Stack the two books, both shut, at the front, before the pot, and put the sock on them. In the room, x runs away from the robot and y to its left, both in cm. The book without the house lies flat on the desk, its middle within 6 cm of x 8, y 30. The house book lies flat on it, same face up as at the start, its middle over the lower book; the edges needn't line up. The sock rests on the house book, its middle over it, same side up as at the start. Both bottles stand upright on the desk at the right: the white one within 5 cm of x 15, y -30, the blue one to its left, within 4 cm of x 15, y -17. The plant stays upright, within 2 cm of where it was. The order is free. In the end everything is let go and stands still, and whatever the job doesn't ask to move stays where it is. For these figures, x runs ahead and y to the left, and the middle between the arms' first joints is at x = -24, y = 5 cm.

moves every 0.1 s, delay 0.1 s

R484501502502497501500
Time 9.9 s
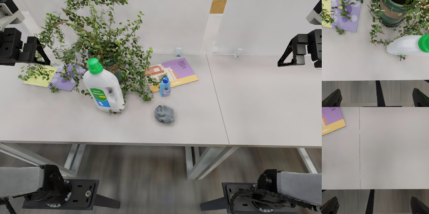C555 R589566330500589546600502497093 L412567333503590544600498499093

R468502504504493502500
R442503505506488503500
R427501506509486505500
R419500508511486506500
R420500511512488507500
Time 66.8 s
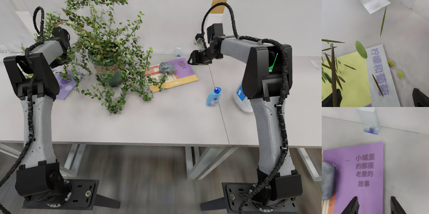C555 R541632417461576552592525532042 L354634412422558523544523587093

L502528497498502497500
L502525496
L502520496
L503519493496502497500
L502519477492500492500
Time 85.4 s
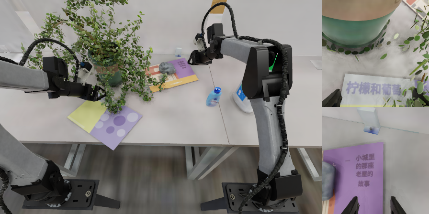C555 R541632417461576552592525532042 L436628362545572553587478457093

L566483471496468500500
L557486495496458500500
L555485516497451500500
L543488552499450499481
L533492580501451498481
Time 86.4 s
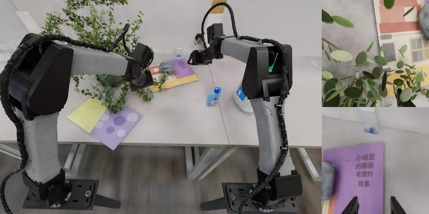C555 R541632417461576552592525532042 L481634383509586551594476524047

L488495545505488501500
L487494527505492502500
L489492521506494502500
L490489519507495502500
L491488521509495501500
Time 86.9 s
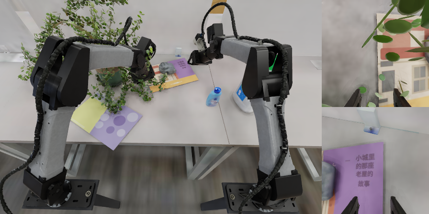C555 R541632417461576552592525532042 L480636389505588548592478531044

L492488522509495501500
L492488522509495501500
L493489521509496501500
L496491516507497500500
L499494510505499500500
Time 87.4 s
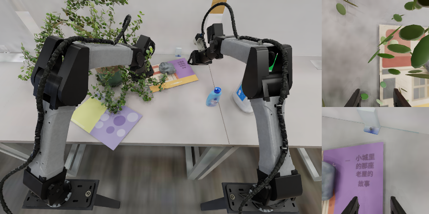C555 R541632417461576552592525532042 L477634393501585553592478533044

L502496505503500499500
L502499502
hold
L501501498
L500502497
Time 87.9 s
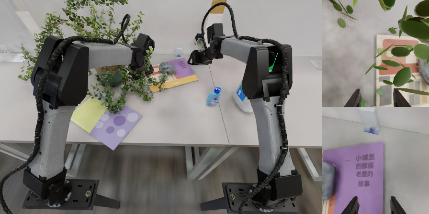C555 R541632417461576552592525532042 L478632395502583556591476533044

L500502497
L500502497
L500502497
L500502497
L500502497
L500501498
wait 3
R500507502497505499500 L505506502
R500514504494511498500 L509513505
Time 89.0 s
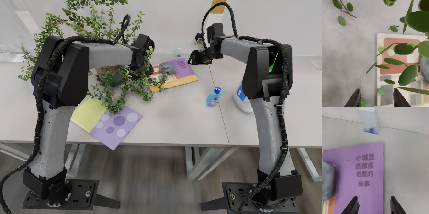C555 R541632417462576552592525532042 L478633395502583555591476533044

R500519504493511498500 L509517505
R500526501493509498500 L509519505
R503532496493506498500 L507514504
R505532494495505498500 L506510503
R505531494496503499500 L505512501
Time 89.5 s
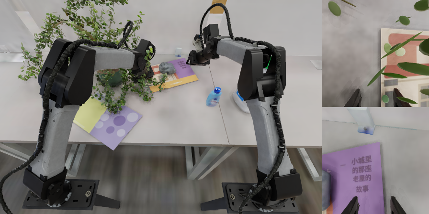C555 R540635418467578553594524523042 L478639395502584554591477533044

R503531495497502499500 L503517498
R502519499 L503514499
R501514502 L503513497
R494513496 L508513497
R487512491 L515513499498500500500
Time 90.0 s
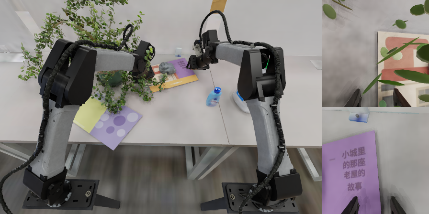C555 R540640417468579552595524522042 L478640397503582557591474533044

R482512487 L519513501498500499500
R480512483496501499500 L521513500
R482512482495501500500 L518513498497500499500
R488512484495501500500 L511514496496500500500
R488511483494500501500 L511513496496500500500
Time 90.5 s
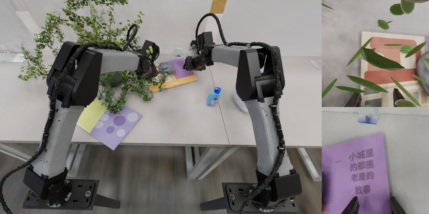C555 R536640416470577556595522521042 L483639399503581559590473533044

R486511481493499501500 L513513497497501499500
R483511479493499501500 L516513497497501499500
R481511478493499501500 L518513497498502498500
R479511477492498501500 L520512498498502498500
R477511477492497501500 L521512497498502497500
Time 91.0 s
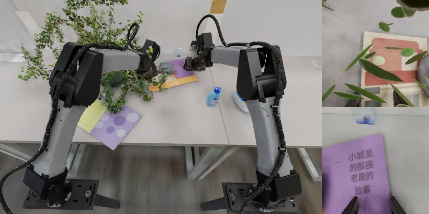C555 R536640416473577558596520518042 L483639400501581558590474535044

R477511478492496502500 L521512497498502497500
R477511478492496503500 L522512496498503496500
R477511478492495503500 L522512496498503496500
R477511478492495503500 L522512496498504496500
R477510478491495503500 L522512495498504496500
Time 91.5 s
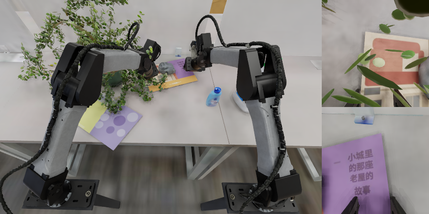C555 R536640416474577559597519517042 L483640400500582558590475536044

R477511478491495503500 L522512495498504496500
R478510479492495503500 L522512496498504496500
R477510479492495503500 L522512496498504496500
R477510479492494503500 L521512495499504496500
R477511479492494503500 L522506497499504495500
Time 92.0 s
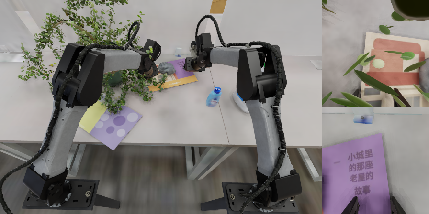C555 R536640415475577558597519516042 L483640400499582558590475536044

R477512479492494503500 L523501499498504495500
R474512475491492504500 L522496494500503494500
R471512471490489505500 L520491489501502493500
R467512465489486506500 L517487481504500491500
R463511461488482507500 L515483474505499490500
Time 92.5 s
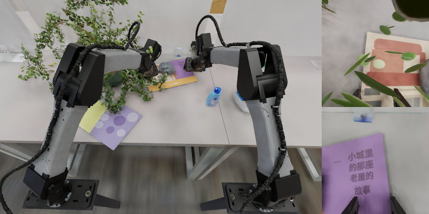C555 R536640414474578558597519517042 L482640399499581558589475537044

R460511457487480509500 L513476469505498490500
R459511456487479509500 L512470471506497489500
R459511456487479509500 L511463476507496489500
R460510457487480509500 L511458482508496489500
R463510459488482509500 L512454490510497489500
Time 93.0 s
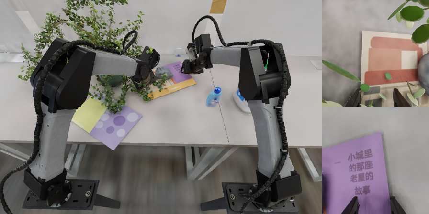C555 R530640408464579550593524529042 L479639384498583555586474543043

R467510463488485508500 L515454500511498489500
R468510464489486507500 L516453504512498490500
R469510465489487507500 L516454505513499490500
R468510463488487507500 L517455503512499490500
R468509464488487507500 L517454504513500490500
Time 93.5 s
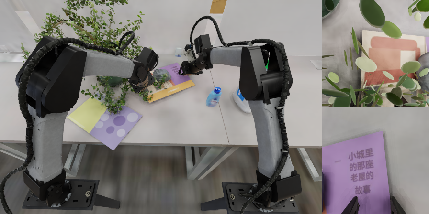C555 R528639404459579546590527534042 L478636380497583555584472547043

R468509464488487507500 L518454507513499490500
R468509464488487507500 L518456506513500490500
R468509464489487507500 L518456506513500490500
R468509464489487507500 L519457507513500490500
R470509465489488507500 L520458510513501490500
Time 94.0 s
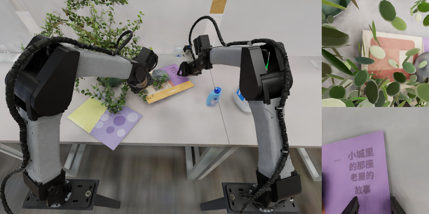C555 R526639403457579543589528537042 L477634377496583556583471548043

R470509467489489507500 L521460512512501490500
R470508468489489507500 L522462512512501490500
R470508468489489507500 L522462512512502490500
R470508468489489507500 L522462512512502490500
R470508468489489507500 L521464512511502490500
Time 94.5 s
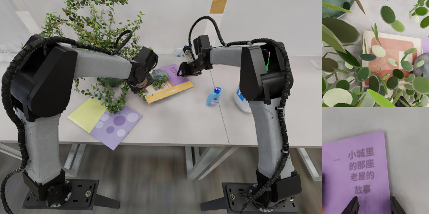C555 R526639402457579543589528537042 L477632377495582557582470549043

R470508468489490507500 L521468512511502491500
R470508468489490507500 L522471511510503491500
R470508468489489507500 L521471511510503491500
R470508468489489507500 L521471511510503491500
R470508468489489507500 L521471511510503491500
R470508468489490507500 L521472511510503491500
R466508463489488507500 L518478504509502490500
R462508458489487506500 L515484497508501490500
R455508450489486506500 L509486489507500490500
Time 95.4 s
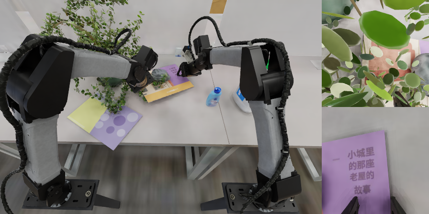C555 R526639401457579543588528538042 L476632375496581558582470549043

R451508446489485507500 L505486486507499490500
R447508442490486507500 L500480484509499489500
R445508441490488507500 L498475484510500488500
R444509440490491507500 L494471487512502488500
R445509441490494506500 L493470492512504488500
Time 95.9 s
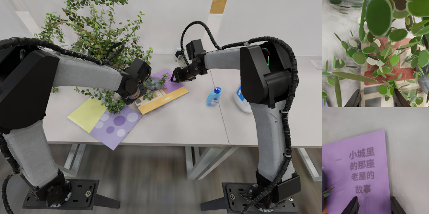C555 R515639389453579538585529544042 L467636360493585553581474553043

R444508443491496505500 L490470498513505488500
R444508445491498505500 L489471503513506488500
R443508447491498505500 L488471505514507488500
R444509448491498505500 L488471505514509488500
R443509450491498505500 L488471506514510488500
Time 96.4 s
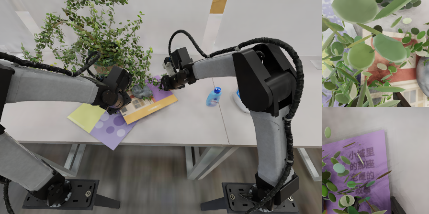C555 R500639377454579540586530541042 L452635350494585552581473553043

R443509451491498505500 L488472506513510488500
R443509452491498505500 L488474507513511488500
R443509452491498505500 L488475507513512488500
R442508454492498505500 L488476506513513489500
R441509456492497505500 L488476505512513490500
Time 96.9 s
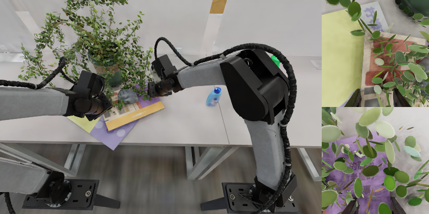C555 R486639367456580541588530536042 L436634343497585553580471552043

R439508459493496505500 L488477504512513490500
R437508461493496506500 L488480502511513490500
R438508463494495506500 L490486500510514490500
R442508465494494506500 L494490499509514491500
R451508470494493506500 L505491502509514491500
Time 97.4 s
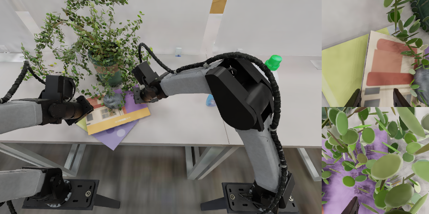C555 R472639360459581542590529533042 L420633338498583556579467551043

R455508472494493507500 L509494503508514492500
R457508472494493507500 L511495504508514491500
R456507472495492507500 L509496504507513491500
R458508472495492507500 L511495504507512492500
R462508474495492507500 L515496505507512492500
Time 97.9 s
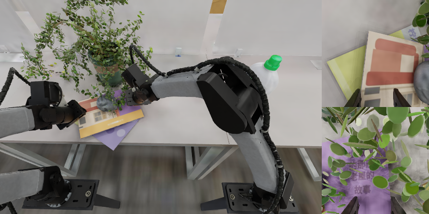C555 R466639357459581542590529532042 L415635336499582557580467549043

R464508475495492507500 L518497506507512491500
R464508475495491507500 L518499506507511491500
R464508475495491507500 L517500506506511491500
R464508475495491507500 L517502505505510491500
R465508475495491508500 L517501505505510491500
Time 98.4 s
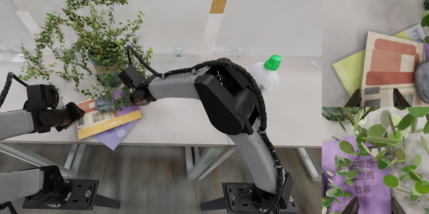C555 R465639357460581542591528531042 L413636336500581558581466548043

R466508476495491508500 L519499505505510491500
R467508476495491508500 L520497505505510491500
R467508476495491508500 L520496505505510492500
R467508477495491508500 L520496505504510491500
R467508476495491508500 L520496505504510491500
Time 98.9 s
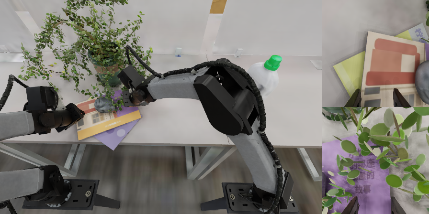C555 R465639357460581542591528531042 L413637336500581559581466547043

R467508476495491508500 L520496505504510491500
R467508477495491508500 L520495505504509491500
R467508477495491508500 L520495505504509491500
R467508476495491508500 L520495505504509491500
R467508477495490508500 L520495505504509491500
R467508477495490508500 L520495505504509491500
R467508476495490507500 L520495505504509491500
R477506480495490508500 L511494502504509491500
R488504485495490508500 L502493498504509491500
R498503488495490508500 L494492495504509492500
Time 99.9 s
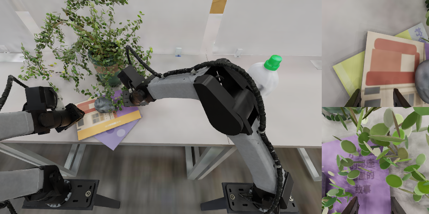C555 R464639356459581542590530531042 L412637336504580560581463545043

R508501492495491506500 L490492492503509494500
R518496498495493504500 L487488489502508497500
R528490506497496501500 L483484487501506499500
R531473506 L486469485500505500500
R533457506501500500500 L490458482500504501500
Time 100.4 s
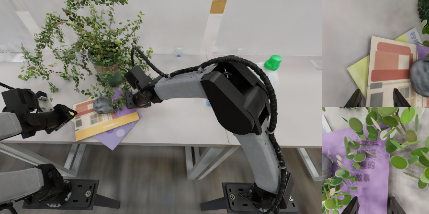C555 R468639352451581532585537537042 L406632333510576564580456540043

R536443497505501504518 L498454480502504500518
R540438488509501508518 L503459476503504499518
R544440483511501509527 L506466474503503498526
R542442486512501511517 L506466475504503498517
R540442490513501512526 L505462477506503498525
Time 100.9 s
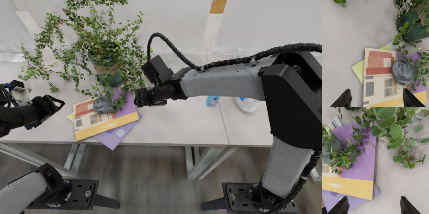C555 R484620342447578534583541538076 L404612329510569572582454533076

R540443490513501513517 L505459479507503499517
R526457498511501510509 L506474484504503498509
R512472506509501506500 L507489489500503498500
R502486512507501503500 L506501492497502497500
R502496512505502501500 L503502494497501498500
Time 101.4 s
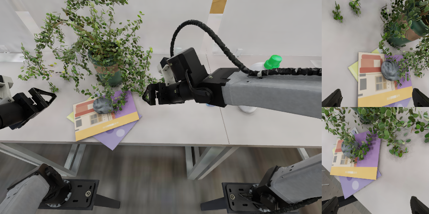C555 R493607336439569540579546541093 L405601325510562578583451528093

R503496512504502501500 L501500495
R503496513504502501500 L500499496
R503496511504502501500 L500499497
R502497509503501500500
R501499505
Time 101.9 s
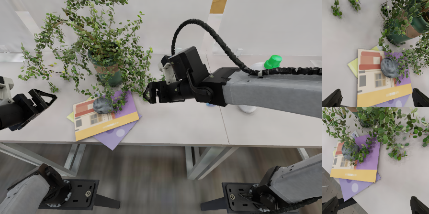C555 R494605338438567542578546542093 L405601324512563577582451528093

R500501503
R500501502
hold
hold
hold
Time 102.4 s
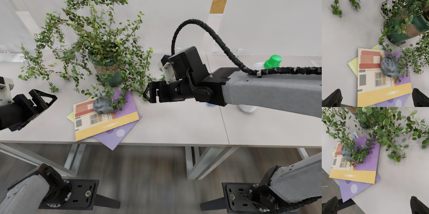C555 R494606339439567542578545543093 L405601324512564576582451528093

hold
R500498501
hold
R500498501
hold
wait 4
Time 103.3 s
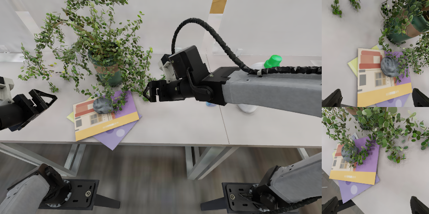C555 R494605339439566543578545542093 L405601324512564576582451528093

hold
hold
hold
hold
hold
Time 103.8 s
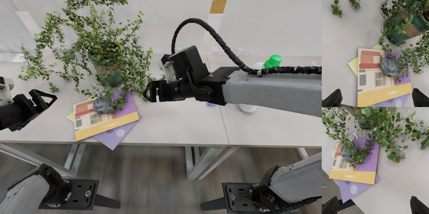C555 R494605339439567542579545542093 L405601324512564576582451528093

hold
hold
hold
hold
hold
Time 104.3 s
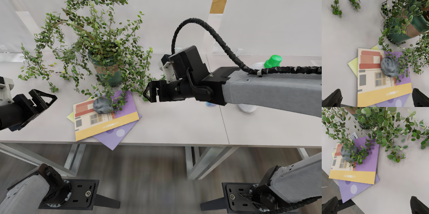C555 R494606339439567542579545542093 L405601324512564576582451528093

done
